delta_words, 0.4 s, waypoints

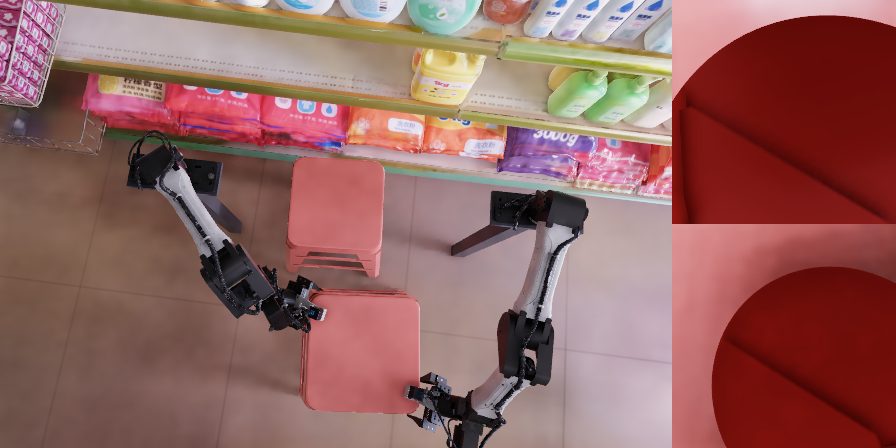R 231 1288 -235, -66 75 4, 29 20 93, 93. L -54 1293 20, 69 71 -12, -32 15 -94, 93. Camera 1147, 1 98 20, 100 -1 0

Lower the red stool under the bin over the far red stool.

R tipaway 0 close 39 L tipaway 0 close 39
